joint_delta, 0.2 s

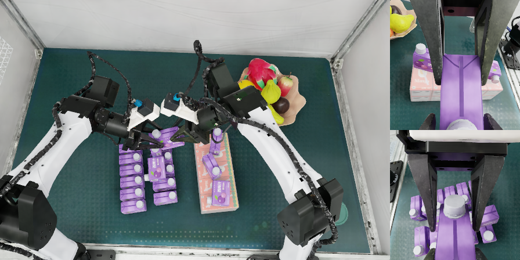R joints 29 112 107 -62 -49 -43, 320 29 228, -15 78 -60, 97 0 -24, 29. L joints -13 102 82 -58 65 60, 315 69 205, -12 -90 -41, -96 0 27, 43. Camera 40 -20 907, 39 0 -92, 3 -100 2

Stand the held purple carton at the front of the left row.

R500500500500500500495 L501485492520495486490
